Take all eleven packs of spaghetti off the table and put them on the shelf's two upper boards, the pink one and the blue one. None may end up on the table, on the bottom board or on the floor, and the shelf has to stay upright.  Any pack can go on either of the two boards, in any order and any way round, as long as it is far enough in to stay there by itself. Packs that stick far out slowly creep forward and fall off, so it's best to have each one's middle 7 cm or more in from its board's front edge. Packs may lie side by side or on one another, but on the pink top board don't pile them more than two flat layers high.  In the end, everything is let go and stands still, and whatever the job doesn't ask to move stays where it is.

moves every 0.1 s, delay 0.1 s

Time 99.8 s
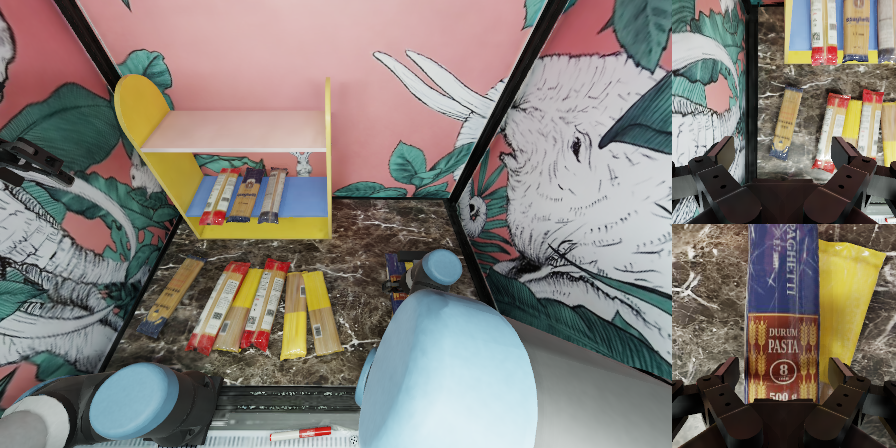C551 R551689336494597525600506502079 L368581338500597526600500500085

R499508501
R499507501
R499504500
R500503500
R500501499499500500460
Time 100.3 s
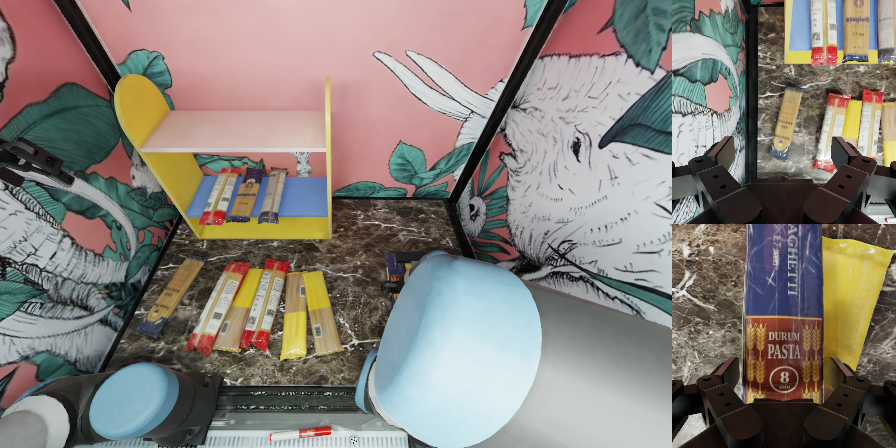C551 R551692337494597525600506502079 L368581338500597526600500500085

R500500499499500500460
R500498500500500500460
R501498501500500500460
R501496501500500500460
R501494500500500500460
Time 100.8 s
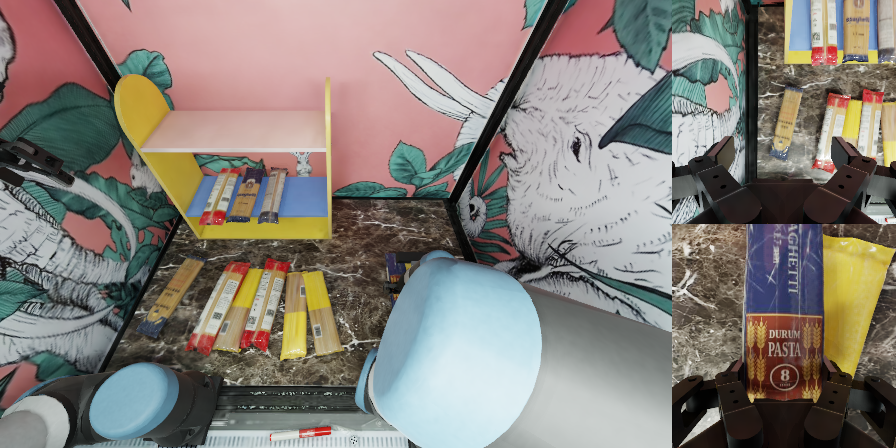C551 R550691337493597524600506502058 L368581338500597526600500500085

R501489501501500500460
R501485502501500500460
R501486502
R501485502
R501484502
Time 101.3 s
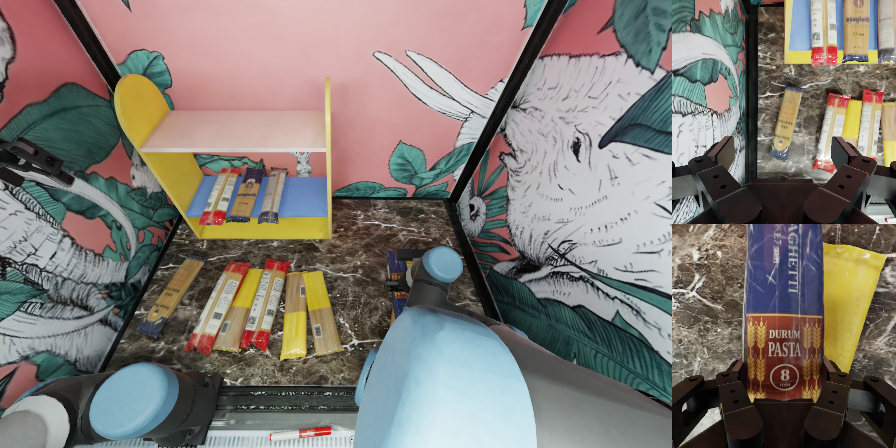C551 R550687336493597524600507502058 L368581338500597526600500500085

R501485503
R501491502
R501497502
R501498502
R501498502
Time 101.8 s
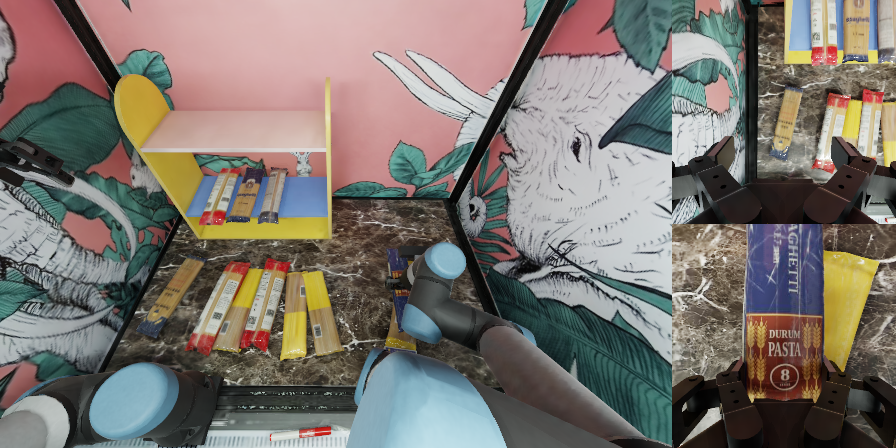C551 R550683336493597524600507502058 L368581338500597526600500500085

R501498502
R501498502
R501498503
R501498503
R501498502
R501498502
R501498502
R501499502
R501499502
R500496504
R497489510500500499490
R491478520499500498490
R484466529
R474454536500500497490
R463443538500500497490
R451432538501500496490
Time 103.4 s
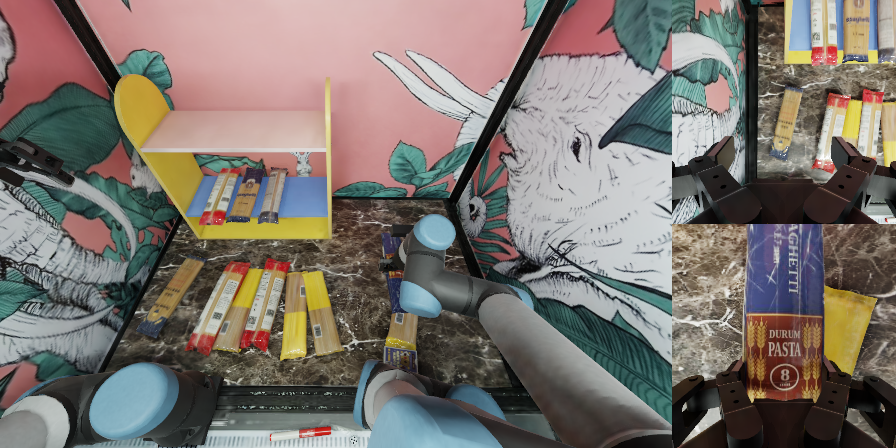C551 R543670347496597523600504501058 L368581338500597526600500500085

R440422533502500497490
R429414525503500497490
R422408513503500497490
R419405500504500498490
R420405488505500499490
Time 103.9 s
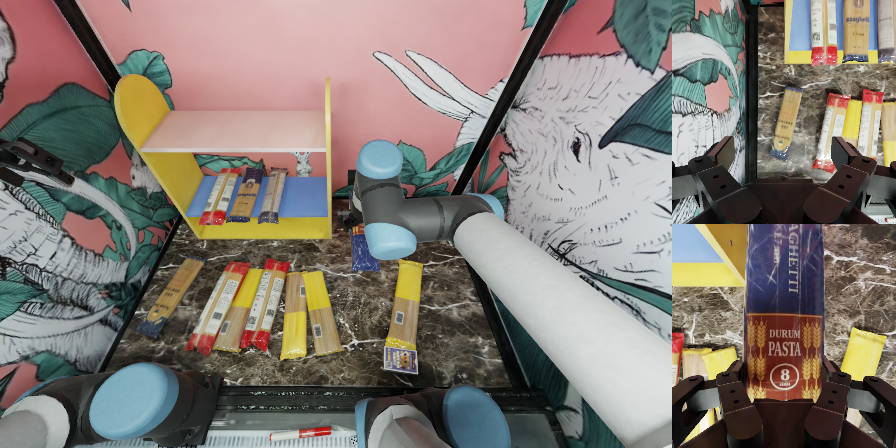C551 R514634357500597525600499501058 L368581338500597526600500500085

R424409477506500500490
R432415470506500500490
R443425466506500501490
R456437468505500501490
R468452473504500501490
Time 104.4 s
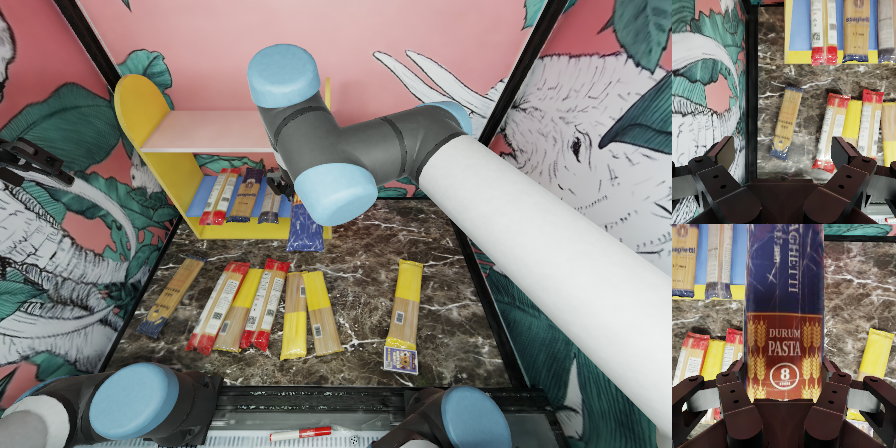C551 R483596346500594533600499501058 L368581338500597526600500500085

R481470482
R492486492
R498495499
R499498501
R499498501
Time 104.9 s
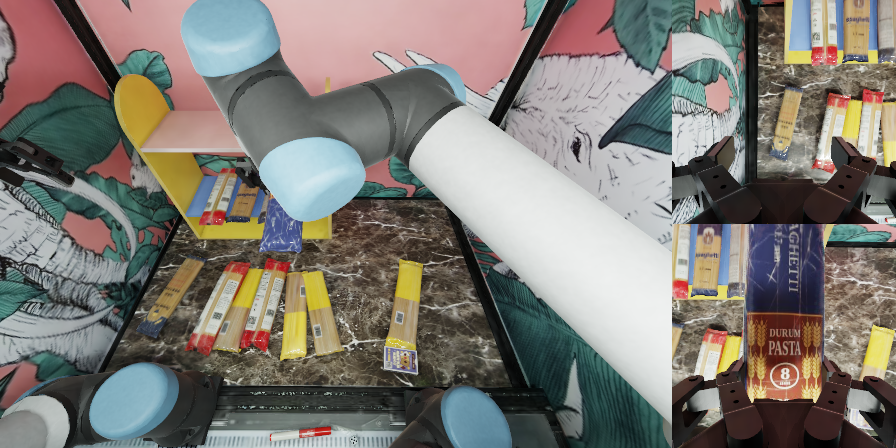C551 R476586340500594535600500501058 L368581338500597526600500500085

R500498501
R500498501
R500498501
R500498501
R500498501
R500498501
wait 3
R498498504
R492493514
R485487529
R477482544
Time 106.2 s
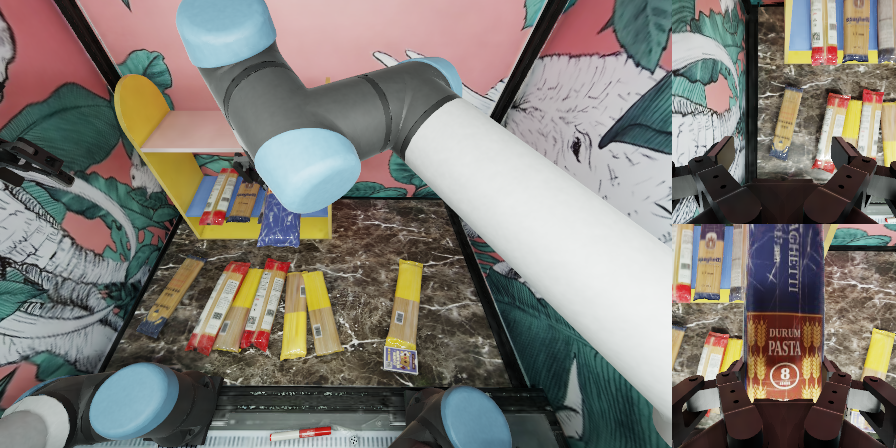C551 R474584344500593536600500501058 L368581338500597526600500500085

R471481557
R467482568
R465487576
R464492581
R465499582
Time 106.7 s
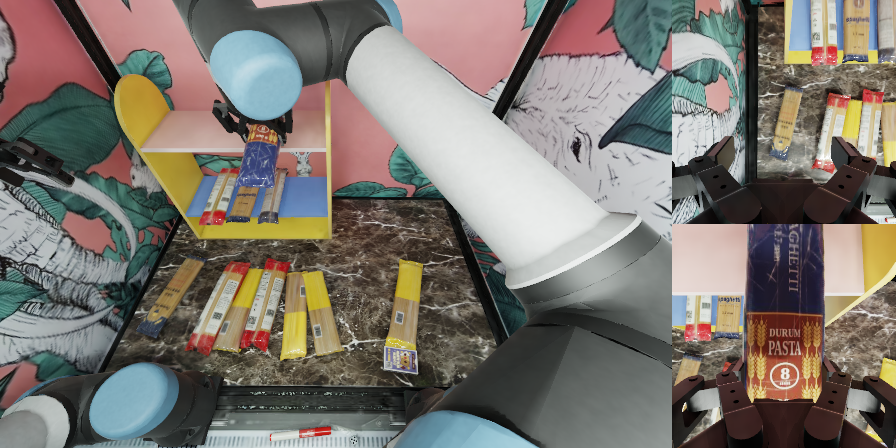C551 R461576371500593536600500501058 L368581338500597526600500500085

R468506581
R472513576
R476518569
R481521560
R486521548
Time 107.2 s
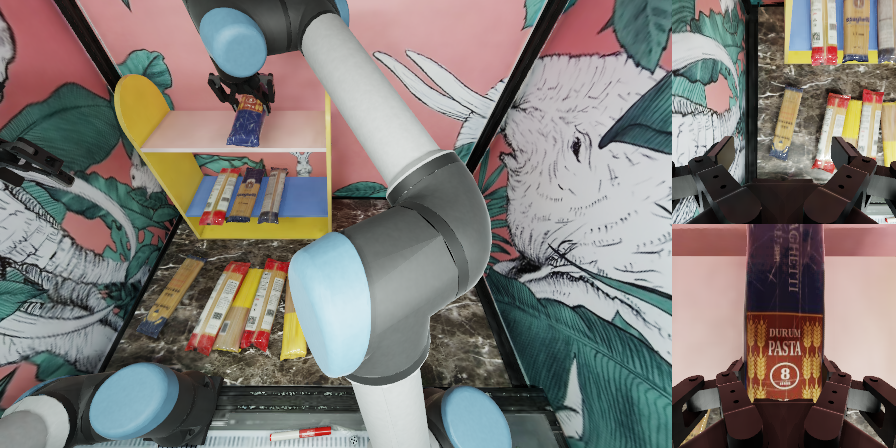C551 R447580406500593536600500501058 L368581338500597526600500500085

R490519536
R494512521
R498506510
R500503502
hold
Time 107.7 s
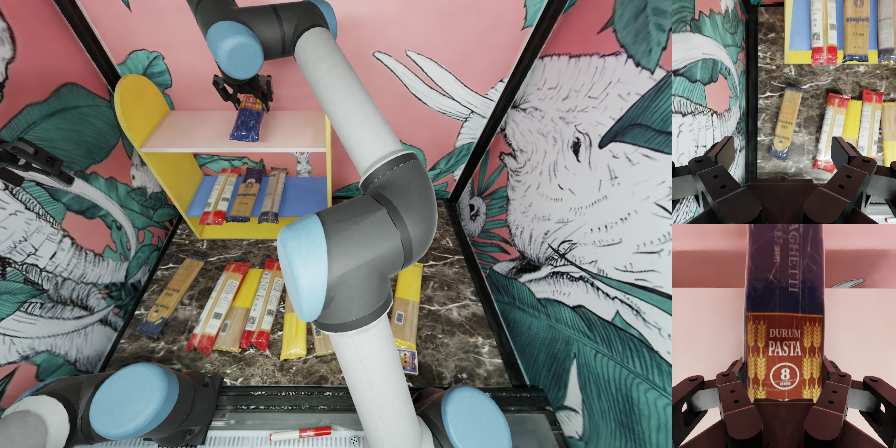C551 R444586418500593536600500501058 L368581338500597526600500500085

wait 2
R500507499
R500512499
R501515499
R501512499
R501509499
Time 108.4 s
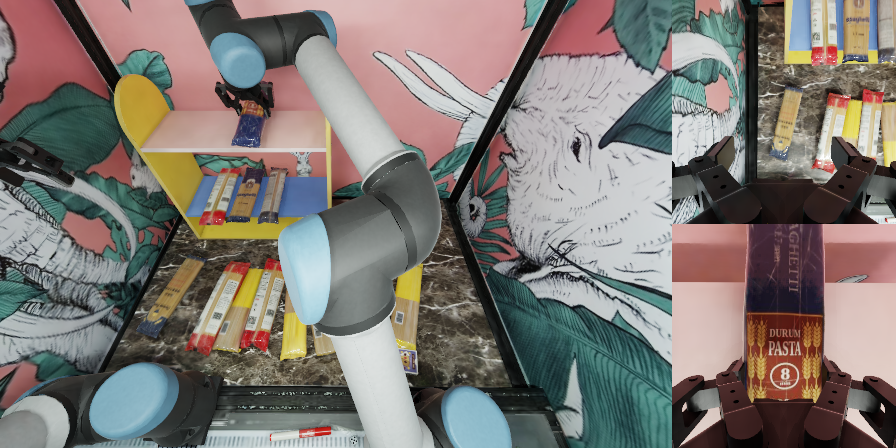C551 R444590418500594535600500501058 L368581338500597526600500500085

R500507499
R500504499
R500503499
R500502499500501501527
R500502499500501501527
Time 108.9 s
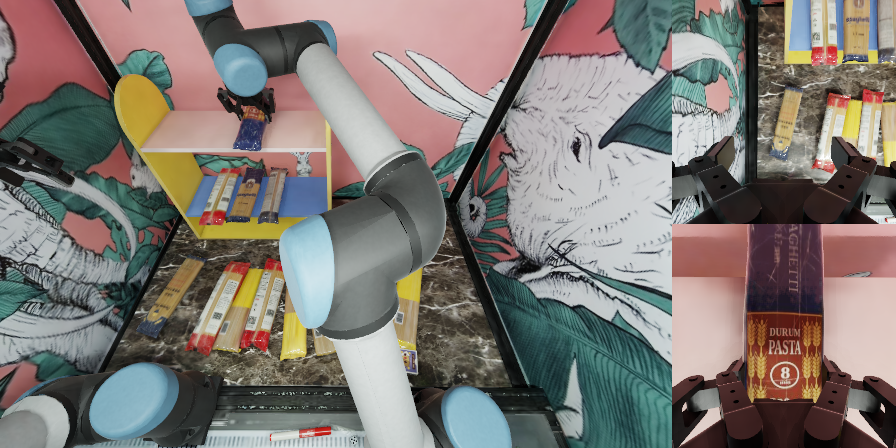C551 R444593418500593536600500501058 L368581338500597526600500500085

R501501499500500500527
R501499499500500500521
R501493499499500500510
R500487499
R500486499
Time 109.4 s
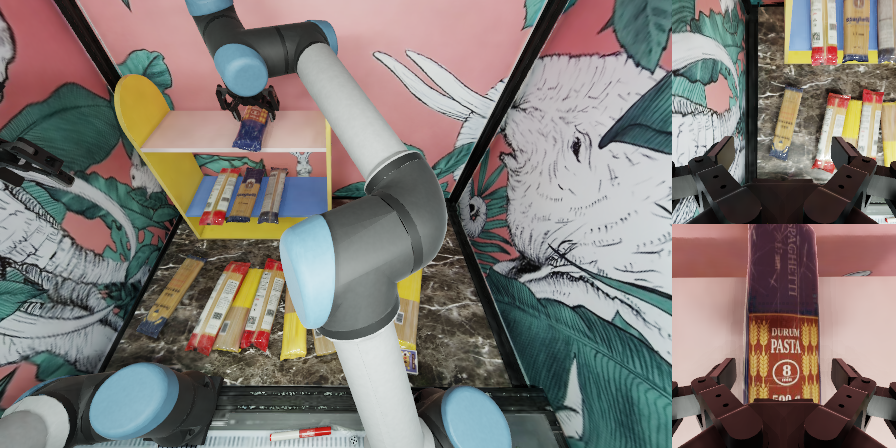C551 R444592418499594535600500501084 L368581338500597526600500500085

R500487500
R500488500
R500488500
R500495500
hold
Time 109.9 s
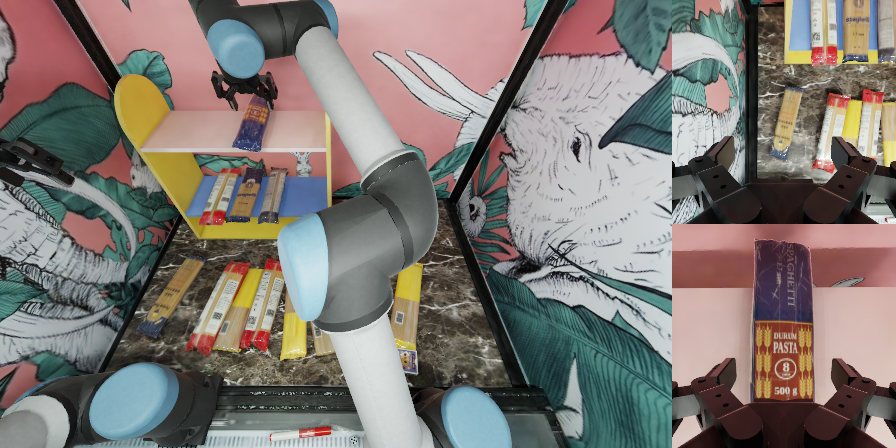C551 R444585418499593535600501501084 L368581338500597526600500500085

R500503500
R500503500
R500503500
R500502500
R500502500
R500502500
R500503500
R500503500
R500503500
R500502500
R500502500
hold
R500502500
R500502500
R506500497
R520494489498499499500
R540486476495498499500
R557480462493498499500
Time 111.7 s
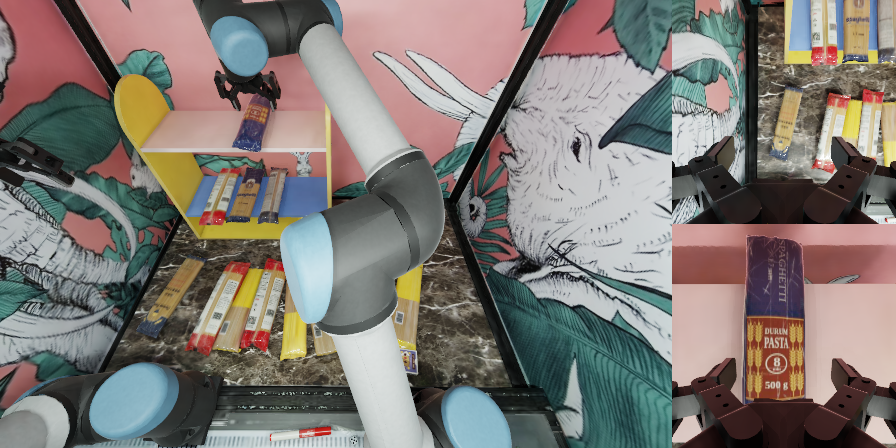C551 R448584416500594534600500501084 L368581338500597526600500500085

R566480450492498500500
R567484442492498500500
R560489442493498500500
R549494449494498500500
R531497465496499500500
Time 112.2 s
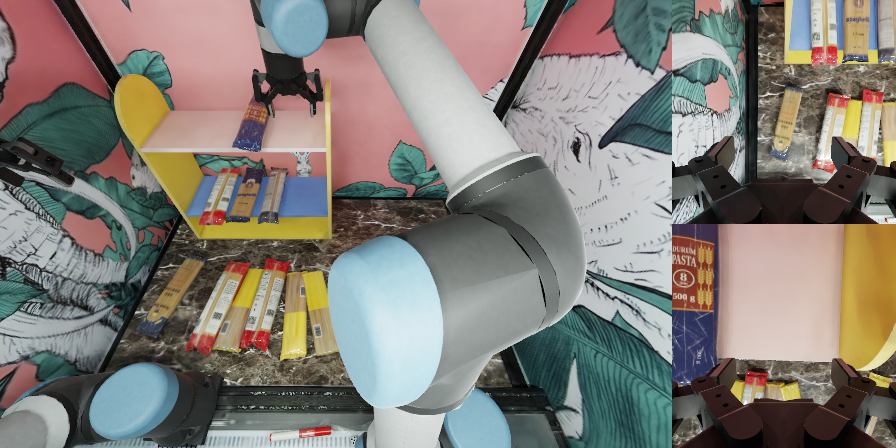C551 R477578391500598521600499505084 L368581338500597526600500500085

R514498483
R503499495
hold
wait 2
R508500499
R527502498499499500500
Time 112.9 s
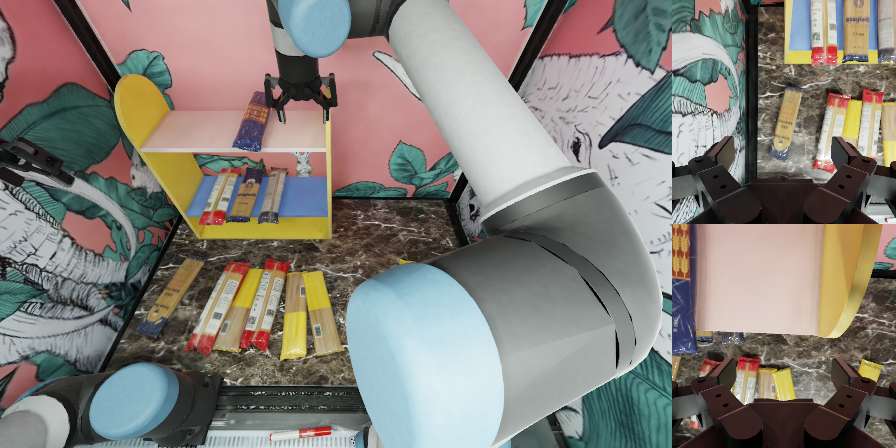C551 R481577387499598519600500505084 L368581338500597526600500500085

R554505495498499499500
R579509489498499498500
R597514480497500498500
R607521469497499499500
R609528457496499499500
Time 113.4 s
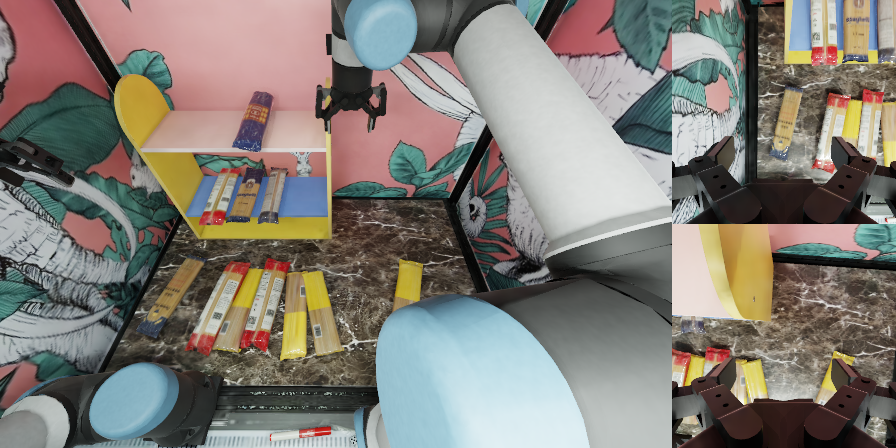C551 R511581382501599516600498506084 L368581338500597526600500500085

R605535445497499500500
R594541438497499500500
R580545434497499501500
R564547435
R548546440498499501500
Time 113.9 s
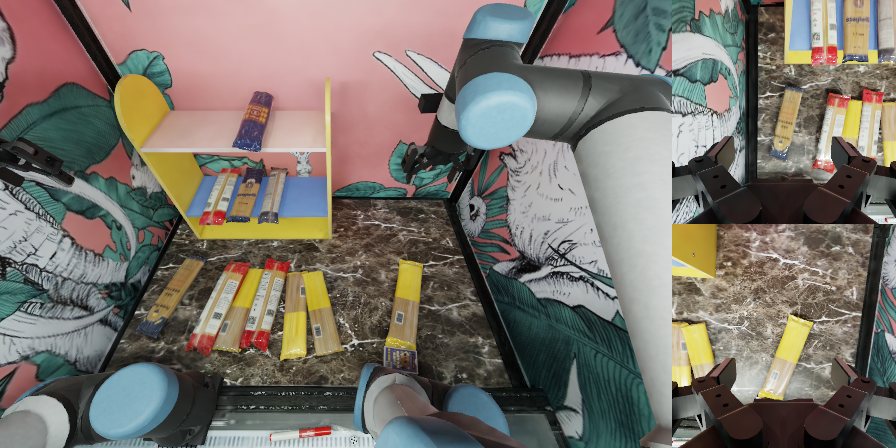C551 R555599356501599510600498508084 L368581338500597526600500500085

R534543449
R523534462
R513522477500500501500
R506509491
R501502498
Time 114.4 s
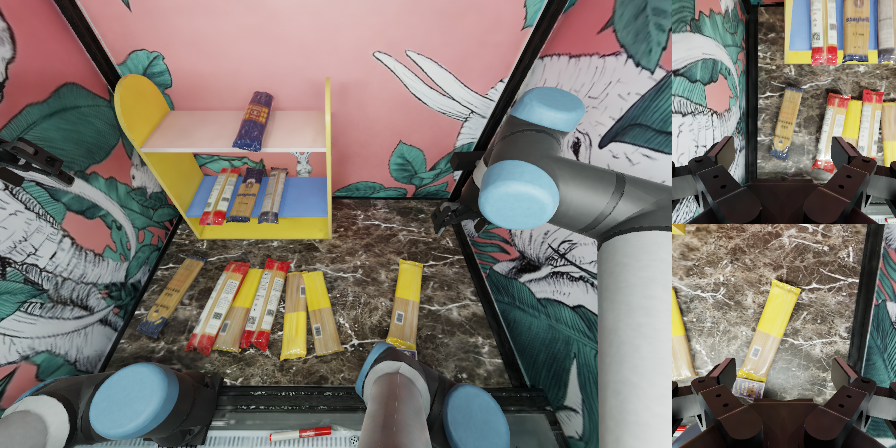C551 R568615337499600509600500508084 L368581338500597526600500500085

hold
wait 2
L503506504
L512525514498501499500
L525554526495503498500
L540583533492505498500
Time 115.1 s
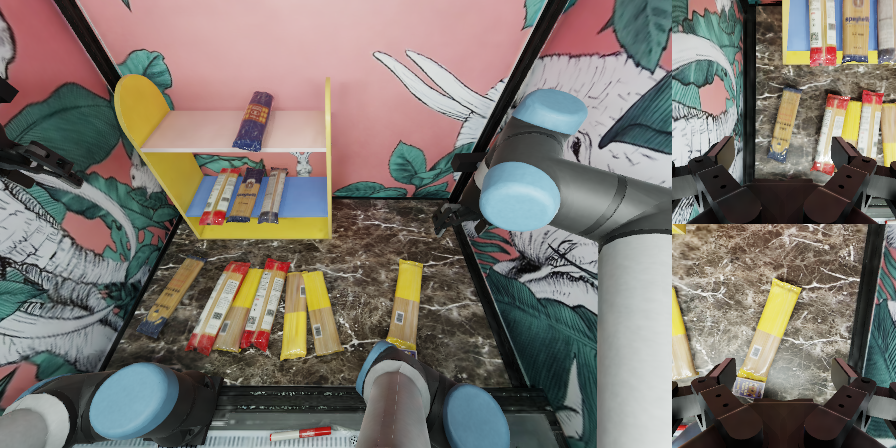C551 R568615337499600509600500508084 L372589342502597524600499499085

L554605530490506498500
L564620520489506499500
L566628503488506500500
L562629485488507501500
L553623468488507503500
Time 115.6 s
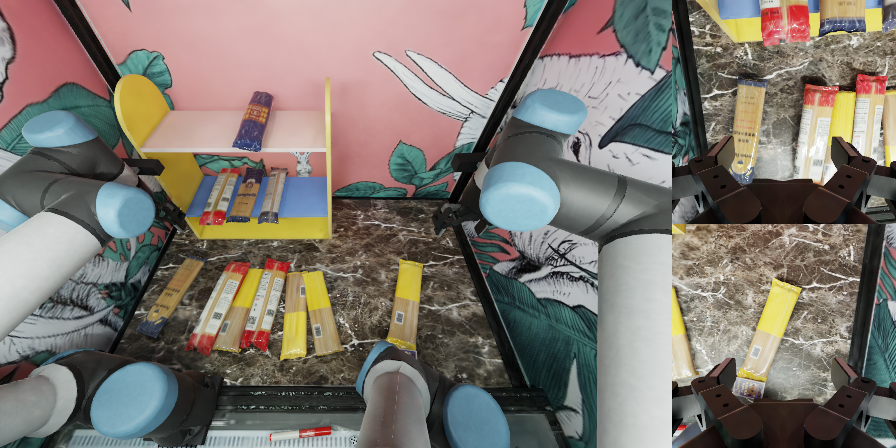C551 R568615337499600509600500508084 L395636349505600509599496491085

L541608458489506504500
L528589455491505504500
L516566460494504503500
L507540473496502502500
L502518487
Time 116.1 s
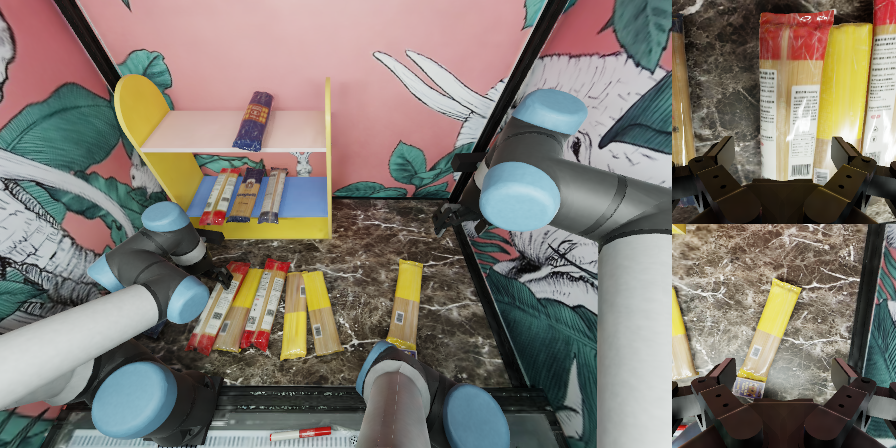C551 R568615337499600509600500508084 L410678332500600495598499483085

L500505497
hold
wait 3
L500506498500501501500
L500512497
L500517496
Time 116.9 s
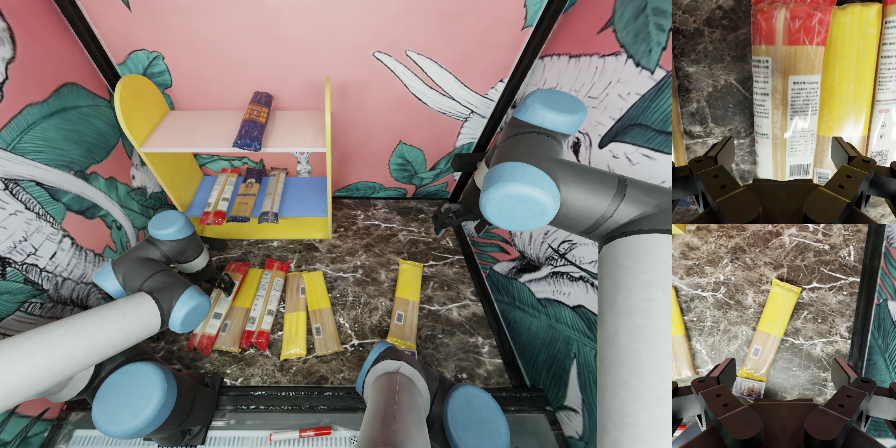C551 R568615337499600509600500508084 L411681330499600493598500482085

L499516496500501500500
L499516497
L500516498
L500517499
L500514498
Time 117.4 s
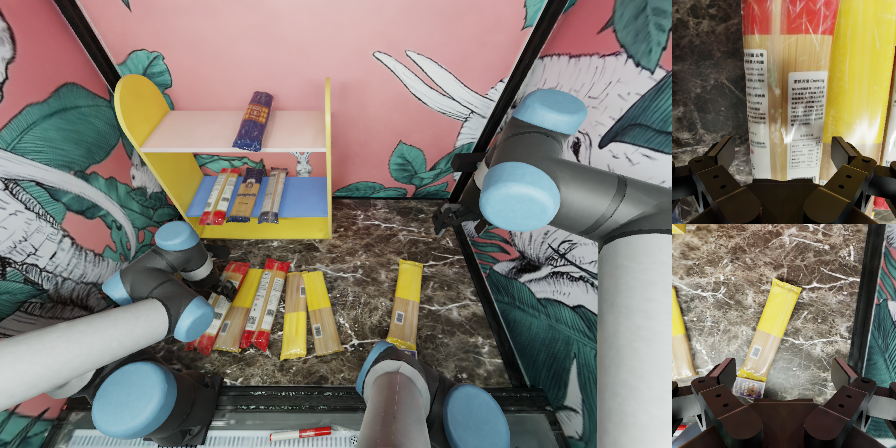C551 R568615337499600509600500509084 L411689329498600493598500481085

L500510499
L500507499
L500505500
L499504499
L496502501
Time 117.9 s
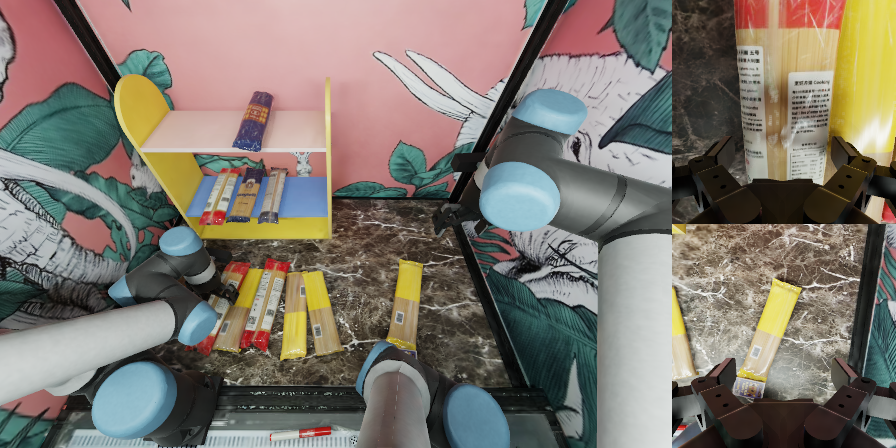C551 R568615337499600509600500509084 L411693329498600493598500481085

L493501501
L491501502
L491500502
L492500502
L493499502
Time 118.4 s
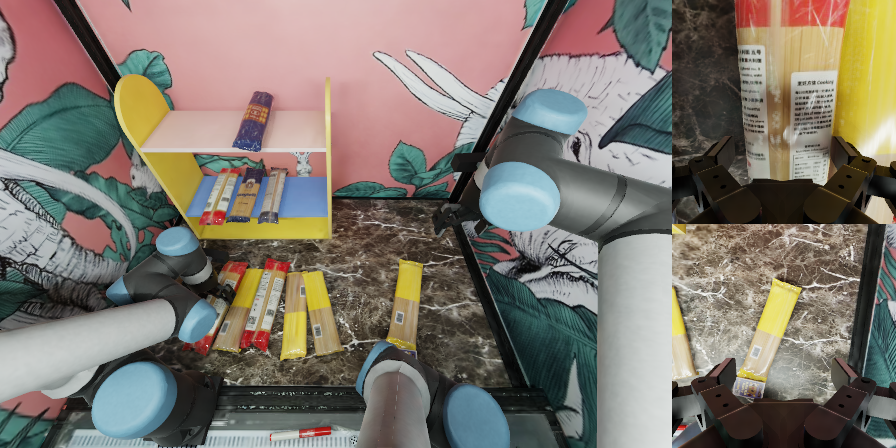C551 R568615337499600509600500509084 L408693329498600493598500481085

L494499503
L495499503
L496499503
L496499502
L495499502
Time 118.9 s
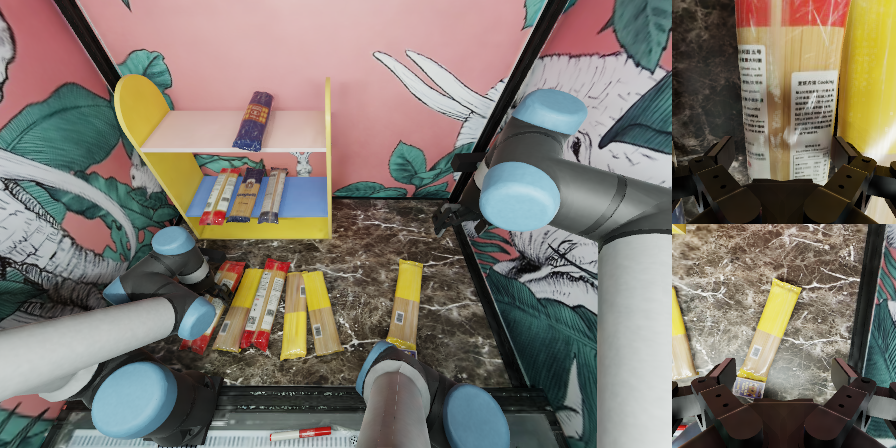C551 R568615337499600509600500509084 L405693329498600493598500481085

L495499502
L496499503
L497499503
L497499503
L497499502
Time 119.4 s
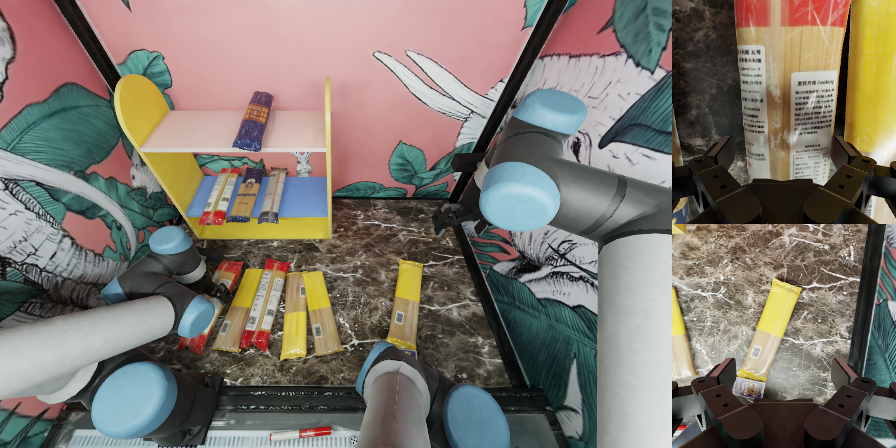C551 R568615337499600509600500509084 L404694329498600493598500481085

L499499502
L501499502
L502499502
L503499501
L503499501
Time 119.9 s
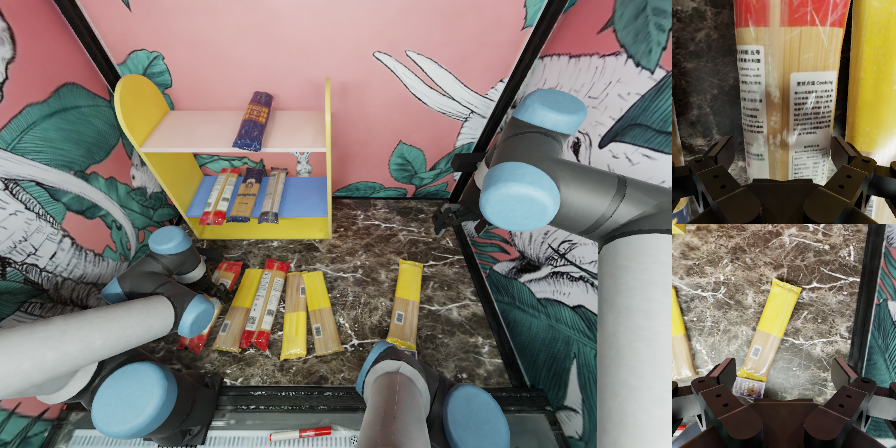C551 R568615337499600509600500509084 L404694329498600493598500481085

L503499501
L503499501
L503499500
L502499500
hold
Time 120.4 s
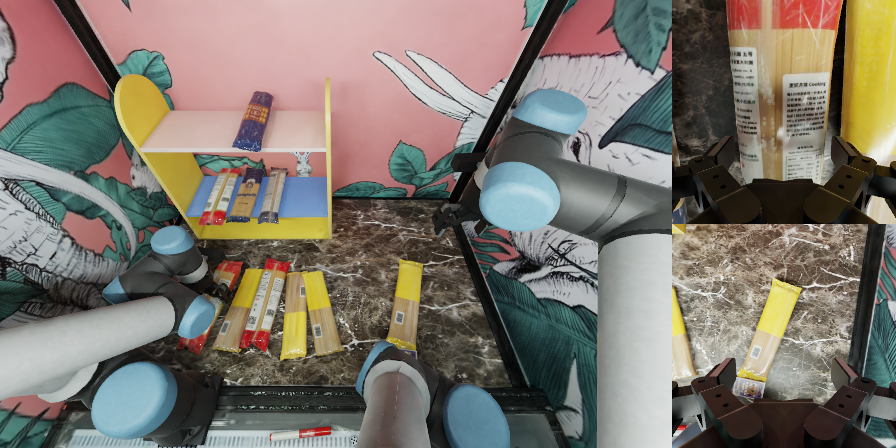C551 R568615337499600509600500509084 L405693329498600493598500481085

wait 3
L500503502
L499507503
L499510502
L499510500
L499508499
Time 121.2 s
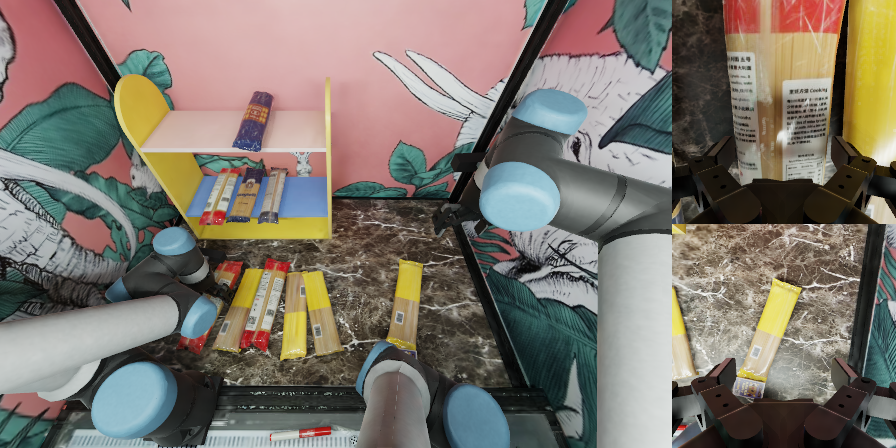C551 R568615337499600509600500509084 L405696330498600493598500481085

L499506499
L499504499
L499503499
L499502499500500500460
L499501499500500500460
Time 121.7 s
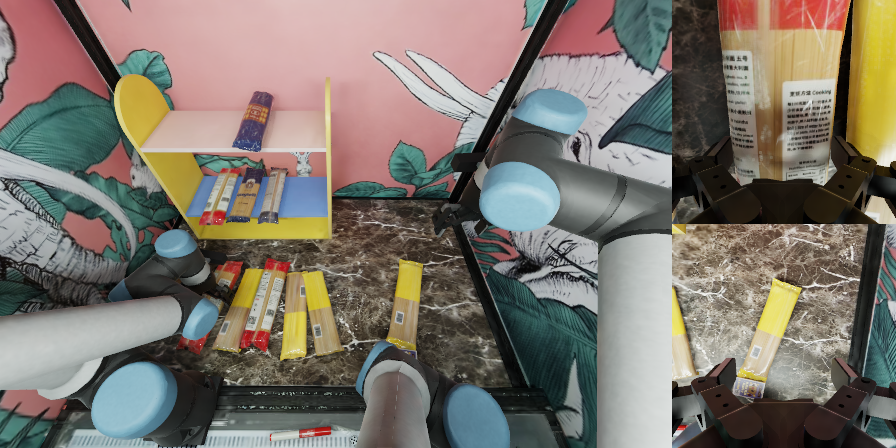C551 R568615337499600509600500509084 L405697330498600494598500481085

L499500499500500500460
L499498499500500500460
L499496499500500500460
L499495500500500500460
L499491498500500500460
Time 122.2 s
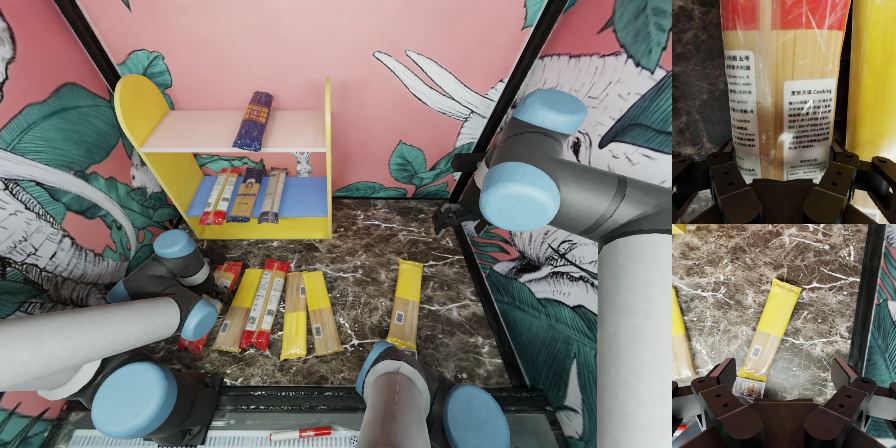C551 R568615337499600509600500509084 L405697330498600494598500481067

L499487496500500500460
L499484494
L500486496
L499487494
L499488493
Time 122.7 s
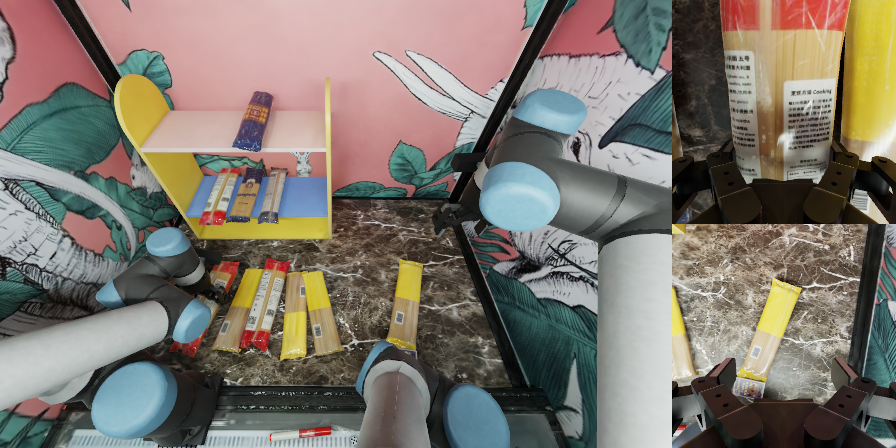C551 R568615337499600509600500509084 L404692327498600493598501481066

L499487491
L499489492
L500493495
L500498498
hold
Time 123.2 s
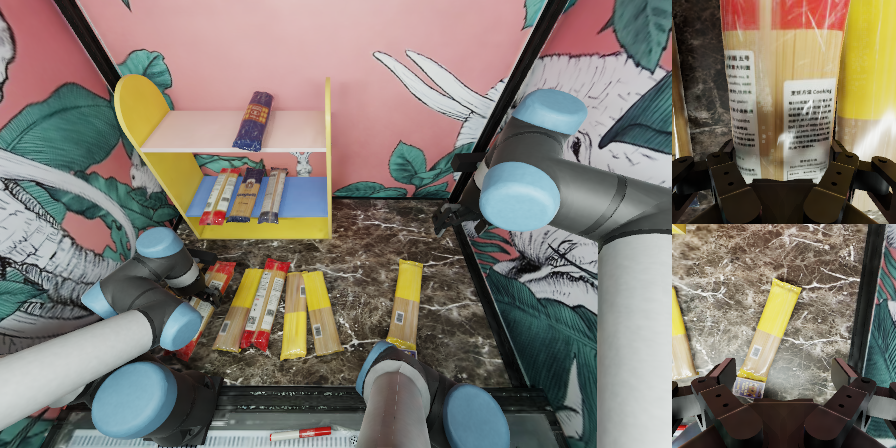C551 R568615337499600509600500509084 L403687324498600493598500481066

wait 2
L502496503
L505486511
L511471522500499500490
L515454533
L518438539500498500490
L519423542500498500490
